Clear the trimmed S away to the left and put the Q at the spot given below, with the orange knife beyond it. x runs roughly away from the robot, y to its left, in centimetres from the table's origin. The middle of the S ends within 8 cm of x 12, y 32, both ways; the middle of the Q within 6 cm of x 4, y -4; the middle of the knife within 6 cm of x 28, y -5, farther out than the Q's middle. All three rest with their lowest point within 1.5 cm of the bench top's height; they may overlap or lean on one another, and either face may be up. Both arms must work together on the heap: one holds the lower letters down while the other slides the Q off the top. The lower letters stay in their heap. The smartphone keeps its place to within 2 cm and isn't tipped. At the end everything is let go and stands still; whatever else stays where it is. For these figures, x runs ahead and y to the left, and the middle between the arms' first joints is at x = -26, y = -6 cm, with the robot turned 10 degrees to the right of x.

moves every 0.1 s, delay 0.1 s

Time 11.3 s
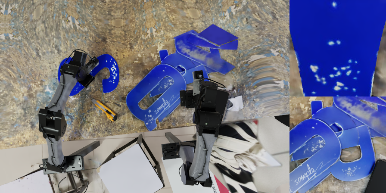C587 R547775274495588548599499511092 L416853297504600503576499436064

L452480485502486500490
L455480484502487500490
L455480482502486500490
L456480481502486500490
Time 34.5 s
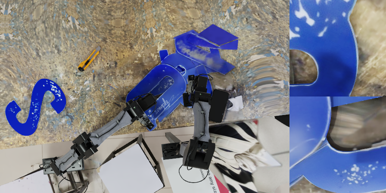C587 R554840267499600505599500512000 L484842253498600501429499430085

L500503501
L500503501
L500503501
L500503500
L501502501
L501502501
L501501501
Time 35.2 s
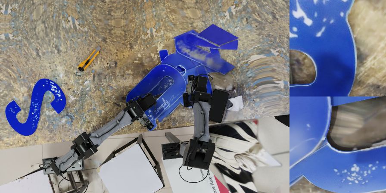C587 R554840267499600505599500513000 L484842253498600500429499430085

L501501501
R500503500 L502505501
R500507500 L503508501
R500516500 L503518501499499499500
R500522500 L504525500
R500520503 L505525501
R501516507503500500500 L507523502
R501513510504500500500 L508522503
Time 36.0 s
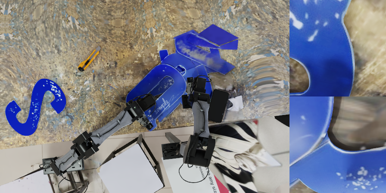C587 R553846265498600501599502513000 L483846252497600500429498430085

R501511508504500500500 L506523502
R501511507503500500500 L505522501
R501510506503500500500 L505522501
R501507506 L505521500
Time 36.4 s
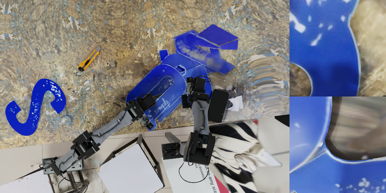C587 R553849265498600502599501513000 L484848253498600501429499430085

R500508505 L504520500
R500508506 L504521500
R500510505 L503522499
R500508505 L503521499
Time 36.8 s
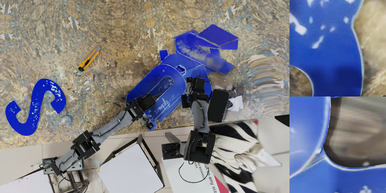C587 R553851266499600503599501513000 L484849253499600501429500430085

R500506505 L503520499
R500505505 L503519499
R500505505 L503518499
R500505505 L502516499
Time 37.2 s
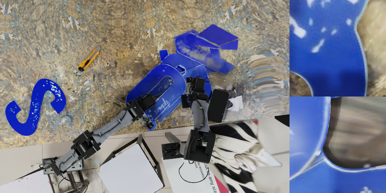C587 R553852266499600502599501513000 L485851253499600501429500430085

R500505505 L502510498
R500505505 L502504498
R500505504 L502504498
R500505504 L502504499
R500505504 L501504499
R500505504 L502504498
R500505505 L502504499
R500505504 L501504499
R500505504 L501504499
R500505504 L502504499
R500505504 L502504499
R500505504 L501504499499500500460
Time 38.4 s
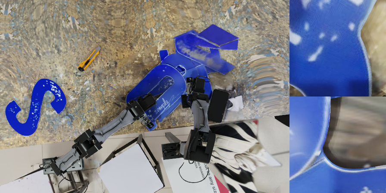C587 R553852266499600502599501513000 L485853253498600501429499430085

R500505504 L501504499499500500460
R500505504 L501504499500500500470
R500505505 L500504499500500500483
R500505504 L500504499500500500483
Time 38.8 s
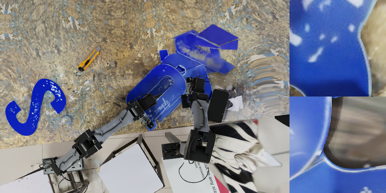C587 R553852266499600502599501513000 L485853253499600500429500429056

R500505504 L500504499500500500483
R500505504 L500504499
R500505504 L500504499
R500505504 L500504499
R500505504 L500504499
R500505504 L500504499
R500505504 L500504499
R500505504 L500504499
R500505504 L500504499
R500505504 L500504499
R500505504 L500504499
R500505504 L500504499
R500505504 L500504499
R500505504 L500504499
R500505504 L500492499499500502490
R500505504 L500480499498500503490
R500505504 L498478499498499503490
R500505504 L494477497498499503490
R500505504 L486479493499498502490
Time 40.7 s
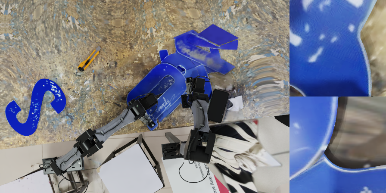C587 R553852266499600502599501513000 L486852254498600499430498429056

R500505505 L481479492499496501490
R500505505 L470478489499494501490
R500505504 L462474486499492502490
R500505504 L457475485499490502490
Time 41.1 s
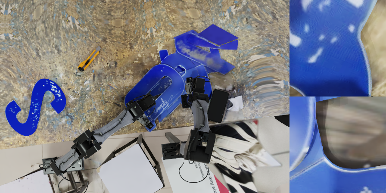C587 R553852266499600502599501513000 L482852251497600499431497427056

R500505504 L455476488500488500490
R500505504 L453478490501486500490
R500505504 L452479491501485499490
R500505504 L455480492502486498490
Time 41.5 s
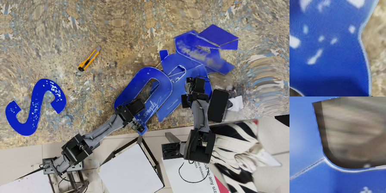C587 R553852266499600502599501513000 L468851245495600496439494421056

R500505504 L456480492502486498490
R500505504 L458480492503486498490
R500505504 L460480492503487497490
R500505504 L460481492504487496490
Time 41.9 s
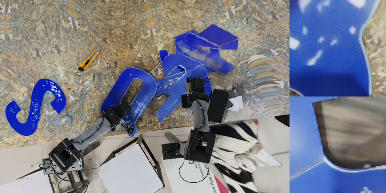C587 R553852266499600502599501513000 L454850240494600495450492414056

R500505504 L461481493505487496490
R500505504 L464481496507487494490
R500505504 L469482499508488494490
R500505504 L480484503508492494490
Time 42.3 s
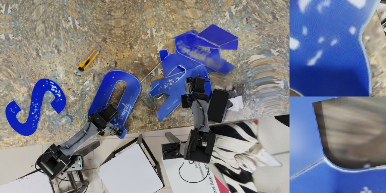C587 R553852266499600502599501513000 L439850234493600493462491408056

R500505504 L486487505507493494490
R500505504 L488490506507495495490
R500505504 L486491505507494495490
R500505504 L490489506507496495490
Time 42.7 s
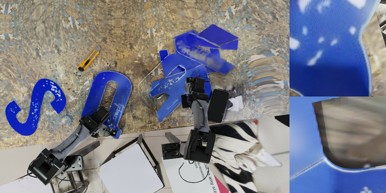C587 R553852266499600502599501513000 L432851232495600494469492405056

R500505504 L495490508507497495490
R500505504 L498491509507498495490
R500505504 L497492508507498496490
R500505504 L496492508506497496490
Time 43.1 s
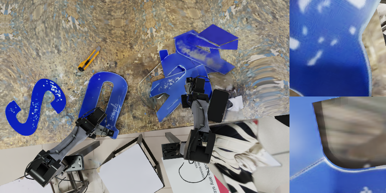C587 R553852266499600502599501513000 L428852231495600494472493404056

R500505504 L499489509506498496490
R500505504 L500491509506498496490
R500505504 L500494509506499497490
R500505504 L500494509506499497490
